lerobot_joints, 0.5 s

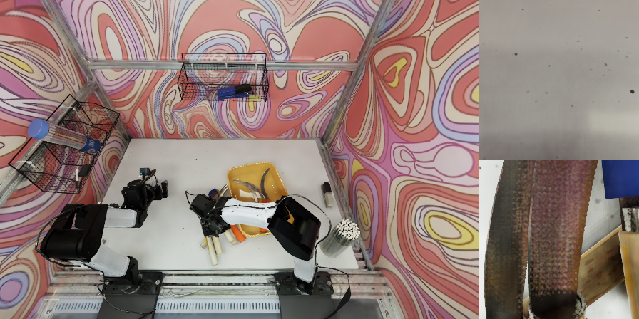R joints 61 105 69 -40 0 40, 181 31 54, 11 21 -97, 37 -92 -15, 21. L joints -1 89 22 41 -3 -1, 383 307 85, 89 4 -45, 4 -100 0, 93. Camera -139 -72 883, 64 0 -77, 0 -100 0
{"right_j1.pos": 61.4, "right_j2.pos": 105.5, "right_j3.pos": 68.9, "right_j4.pos": -39.8, "right_j5.pos": -0.2, "right_j6.pos": 40.2, "right_grip.pos": 23, "left_j1.pos": -1.1, "left_j2.pos": 89.5, "left_j3.pos": 21.8, "left_j4.pos": 41.3, "left_j5.pos": -3.3, "left_j6.pos": -0.7, "left_grip.pos": 100}

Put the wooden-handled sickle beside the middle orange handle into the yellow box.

{"right_j1.pos": 61.5, "right_j2.pos": 100.5, "right_j3.pos": 77.1, "right_j4.pos": -52.7, "right_j5.pos": 0.2, "right_j6.pos": 40.3, "right_grip.pos": 0, "left_j1.pos": -1.1, "left_j2.pos": 89.5, "left_j3.pos": 21.8, "left_j4.pos": 41.3, "left_j5.pos": -3.3, "left_j6.pos": -0.7, "left_grip.pos": 100}
